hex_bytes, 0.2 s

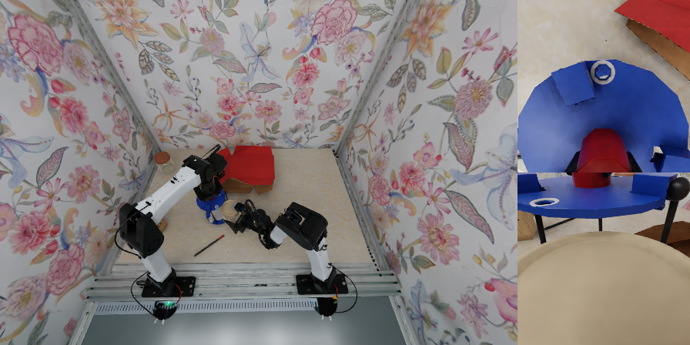R -126 814 403, -85 21 49, 50 0 87, 86. L -213 716 439, -13 98 18, 82 0 58, 30. Camera 881, 0 78 63, 100 0 0

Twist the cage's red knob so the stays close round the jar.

81980387680080080035E800800800800800800FFF
